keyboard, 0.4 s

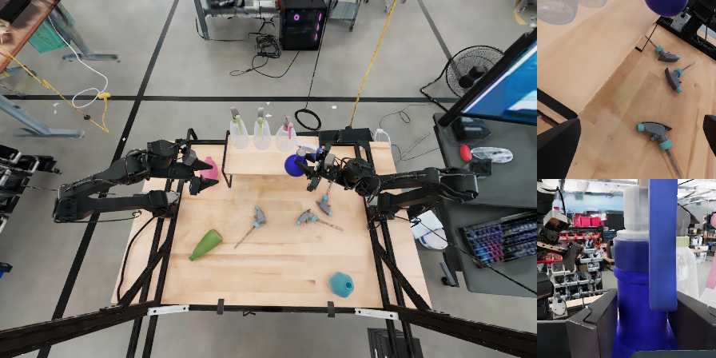R 107 648 375, -91 -10 41, 41 1 91, 30. L -200 673 326, 82 54 16, 40 -36 -84, 79. Camera 928, 0 91 42, 100 0 0

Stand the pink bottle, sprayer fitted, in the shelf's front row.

R> d41 f20 w77 k1 e13 l2 x30 L> a49 f50 w67 k21 q24 j19
